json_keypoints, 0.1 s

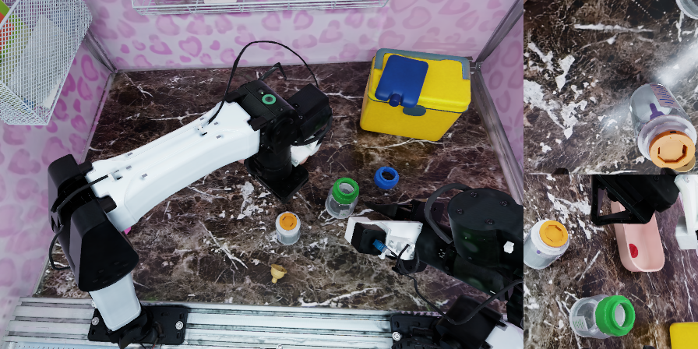R 166 -138 225, 57 58 -58, 79 -21 58, 27. L 253 12 149, 4 -3 -100, -69 -72 -1, 51. Camera -4 -8 699, 46 9 -88, 4 -100 -8
{"right": {"points": [97.4, -207.8, 294.4, 147.3, -133.4, 211.2, 184.8, -143.1, 238.4]}, "left": {"points": [247.7, 16.4, 268.8, 228.5, -13.1, 148.7, 277.5, 37.9, 149.2]}}

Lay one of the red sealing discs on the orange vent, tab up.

{"right": {"points": [97.5, -207.8, 294.5, 147.4, -133.4, 211.2, 184.6, -143.0, 238.1]}, "left": {"points": [260.2, 29.5, 280.2, 238.7, -0.6, 160.6, 292.5, 46.7, 160.5]}}
